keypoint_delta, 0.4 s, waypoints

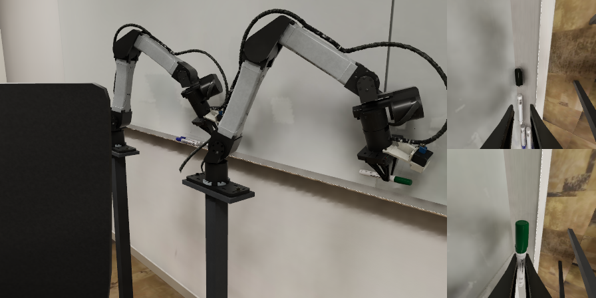R 399 267 898, 37 90 24, -72 44 -54, 13. L -26 256 1400, 45 86 23, -67 50 -55, 26. Camera 330, 0 22 98, 100 0 0

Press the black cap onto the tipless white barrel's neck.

R521504487503495506525487519 L512517506500496521493498515
